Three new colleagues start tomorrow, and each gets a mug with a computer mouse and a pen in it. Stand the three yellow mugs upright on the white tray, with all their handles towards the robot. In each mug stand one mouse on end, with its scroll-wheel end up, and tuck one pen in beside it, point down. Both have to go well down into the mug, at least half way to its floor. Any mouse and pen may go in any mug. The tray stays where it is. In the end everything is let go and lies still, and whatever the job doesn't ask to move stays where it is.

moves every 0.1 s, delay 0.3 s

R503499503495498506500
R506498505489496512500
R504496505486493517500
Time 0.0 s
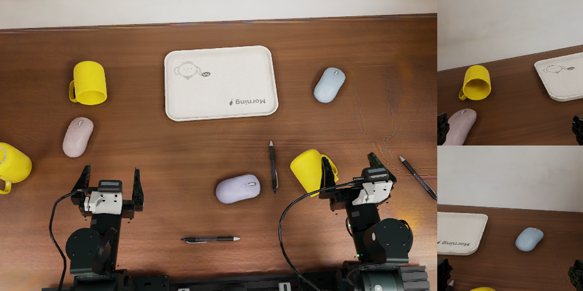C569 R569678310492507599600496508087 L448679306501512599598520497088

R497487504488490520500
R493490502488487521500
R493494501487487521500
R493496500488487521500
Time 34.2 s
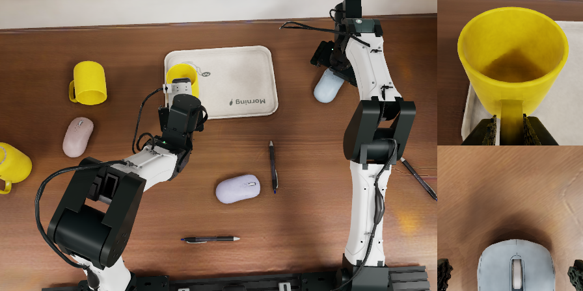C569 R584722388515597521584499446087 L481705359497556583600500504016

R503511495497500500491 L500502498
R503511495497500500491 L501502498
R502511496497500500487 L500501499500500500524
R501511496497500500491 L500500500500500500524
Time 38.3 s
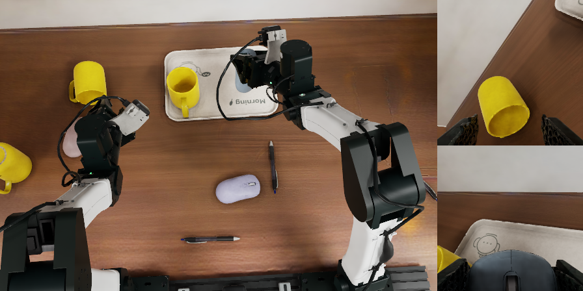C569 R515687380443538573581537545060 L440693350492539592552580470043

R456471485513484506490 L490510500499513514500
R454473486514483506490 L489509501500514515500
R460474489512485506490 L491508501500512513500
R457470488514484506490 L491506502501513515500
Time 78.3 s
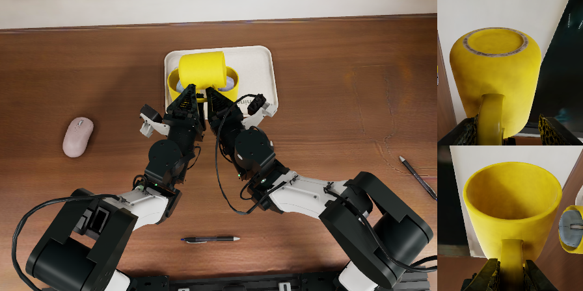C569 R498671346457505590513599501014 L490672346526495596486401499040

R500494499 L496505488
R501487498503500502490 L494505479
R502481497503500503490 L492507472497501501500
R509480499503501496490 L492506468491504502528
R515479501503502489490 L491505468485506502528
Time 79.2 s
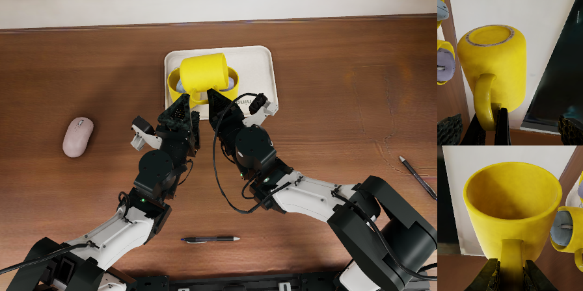C569 R501673346458514590525597497014 L487669335531508595490401512067

R522458508508504481490 L499517481479509499500
R524460508508505481490 L501512484480509498500
R527465510508506480490 L501517485479509499500
R530468511508507479490 L502522485478508500500
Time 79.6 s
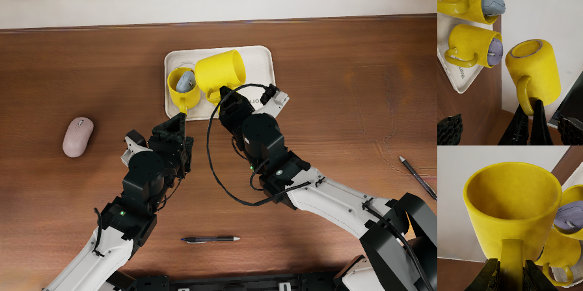C569 R508671347465526590548588493014 L485677326537536586498408539067

R531475512507507477490 L502521483478508500500
R532480513506507476490 L501519481478508500500
R533485513506507475490 L500520480477508501500
R534489512506507475490 L500520478477508502500
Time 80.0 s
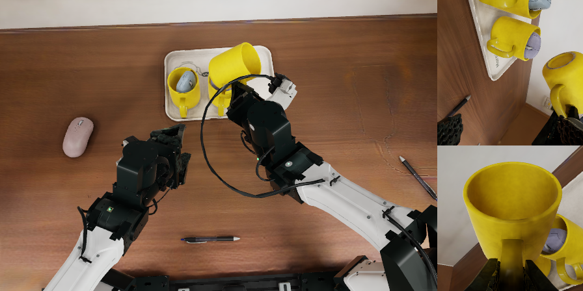C569 R515670349475534591567573491014 L484682320542556571503421561067

R533489512507506475490 L500520476477508502500
R532490513507505475490 L499520475477508502500
R530495514506503474490 L498522472477508502500
R528502514505502474490 L498523470477508503500
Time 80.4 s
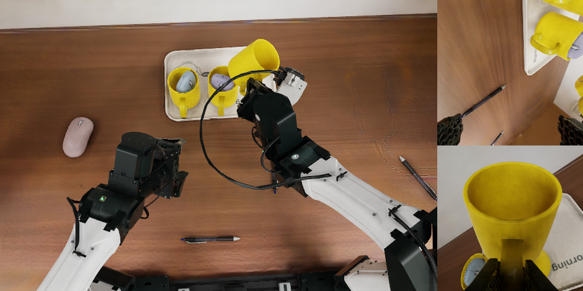C569 R524672352488538592583554489014 L483687311544574551510440579067

R522513513503500473490 L498523465478507503500
R517524511501498473490 L497523463478507503500
R512524506499498479490 L498517474484505502500
R506530503496496481490 L498517473485505502500
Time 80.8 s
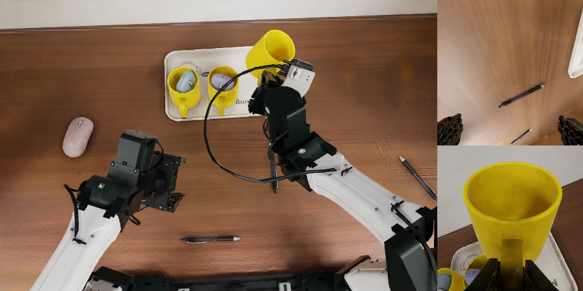C569 R531671357496534594594534491014 L481693301543586527518463591067

R501533502496495483490 L497519467484505503500
R498532503496494485490 L496521465483504503500
R495537500494494486490 L498526463483505503500
R494535498494495489490 L499530461482505503500
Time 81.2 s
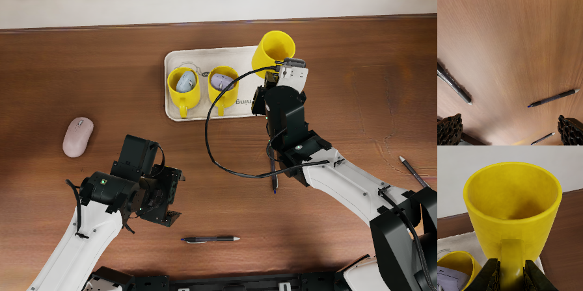C569 R532679360499535594599515496014 L480697292541590511523478595067

R493532497495496491490 L498532460482504504500
R494527497496496493490 L498529464484503503500
R493522496496497494490 L497526468485502503500
R494519496497497496490 L498524475487501503500
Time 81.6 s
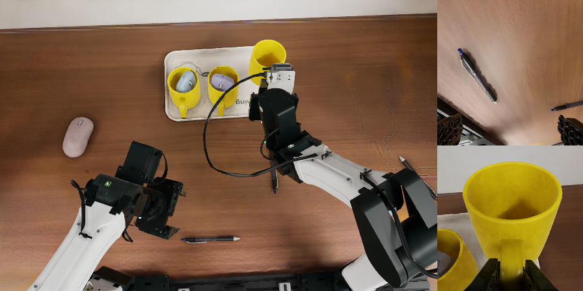C569 R531689361498541591600504500014 L480701285540592500528488595067

R495516496499498498490 L500523481489500502500
R496514497 L500523483490499502500
R498514496 L500522485491499502500
R498517495 L500521485491498502500
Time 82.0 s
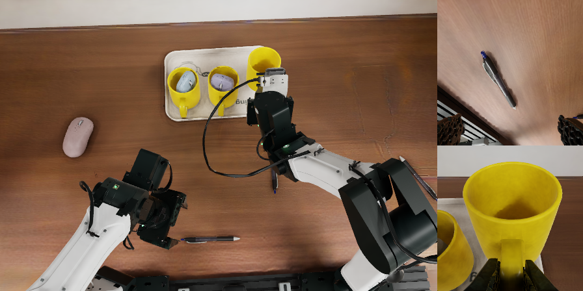C569 R530694361497543590600500503014 L480705280538592493532494595067

R499517494 L500521485491498502500
R499515494 L499520485491498502500
R499512494 L497518484491498503500
R499509494 L496516484491498503500
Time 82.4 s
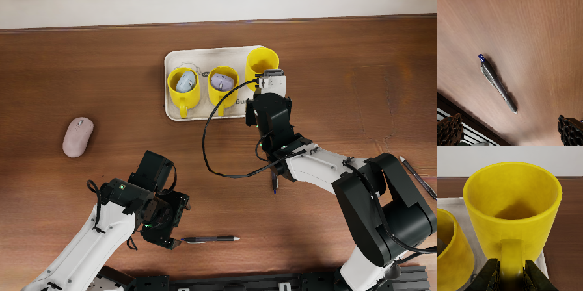C569 R529697362497543590600500503014 L482708281539592493532494595067

R499508494 L496514485492498502500
R499507494 L495514485492498502500
R499507494 L495514485492498502500
R499507494 L495514485492498502500
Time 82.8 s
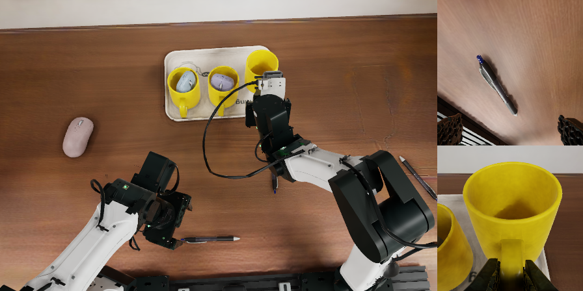C569 R529698361497543590600500503014 L482709280539592492532494595067

R499506495 L497510489494499502500
R499504498 L499505494496499501500
L500502497
L500502497
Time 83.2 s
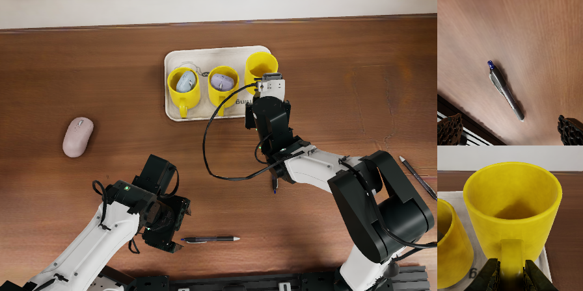C569 R529699360497544590600500504014 L481712277537592488531500595067

L500501498
hold
hold
hold
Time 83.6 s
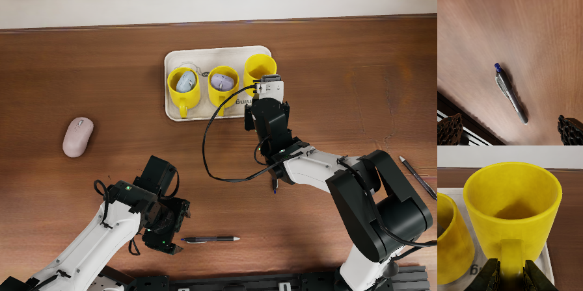C569 R529700360496544590600499504014 L481712277537592487530502595067

hold
hold
hold
hold
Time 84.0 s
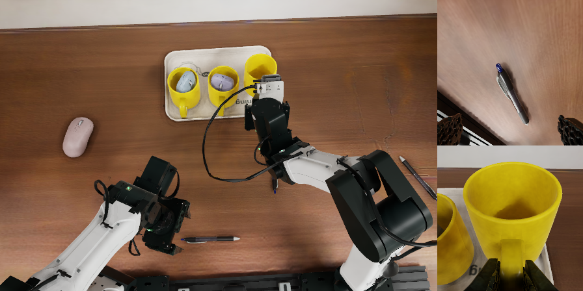C569 R529700360497544590600499504014 L481712277537592486530502595067

L501508496
L502515491499501501500
L503521488
L505523490
L505521493
L504519494
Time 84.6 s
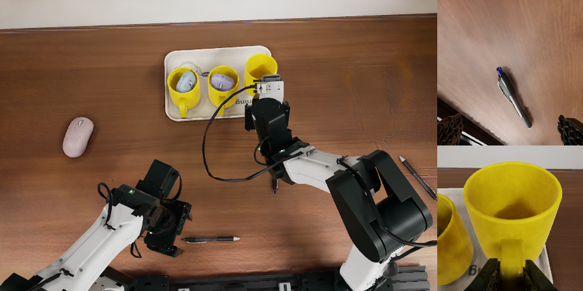C569 R529700360497544590600499504014 L482716275537592486532502595067

L504515498499498501500
L505511502500498500500
L504510502
L503510499
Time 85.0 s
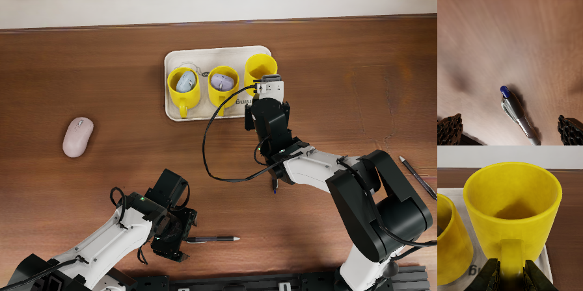C569 R529700360497544590600499504014 L485723273537592486532502595067

L501507497
L499506497
R500506500499499500490 L497506497499500502493
R499513501498497500490 L497506497499501503493
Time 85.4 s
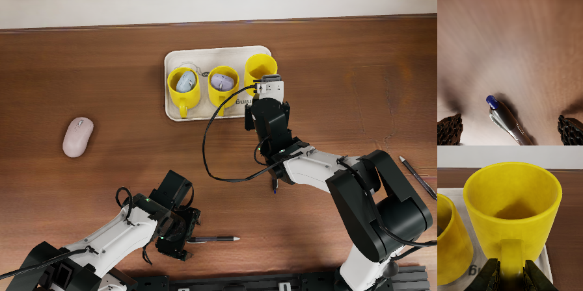C569 R529700360497544590600499504014 L487724274539591487531500595067

R500519500498497500490 L496506497500501503484
R500522499497497500490 L495507497500500503488
R502520498498498500490 L494506498500500504479
R501516499 L493506497500500504484
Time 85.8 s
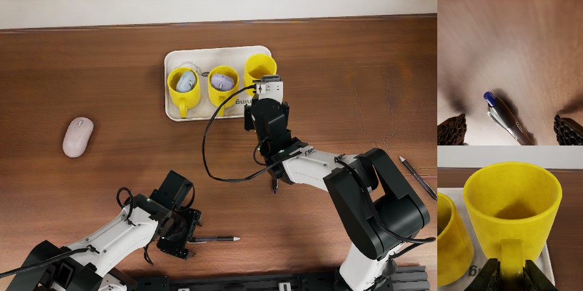C569 R528702361496544590600499505014 L488724274540591486531501595055

R502510500 L493506498500500504479
R502506500 L492504499501500504486
R502503500 L492504498500500505489
R502502500 L492504499500500504495
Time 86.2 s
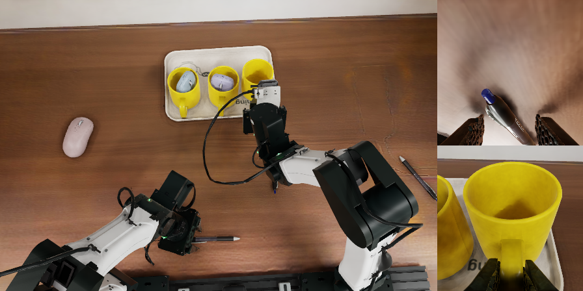C569 R528707360495544590600499506014 L489724274541590486532500595027

R502502500 L493504499500500504495
R502502500 L493504498500500504500
R501502499 L493504498500499504484
R502502499 L493505498500500504485
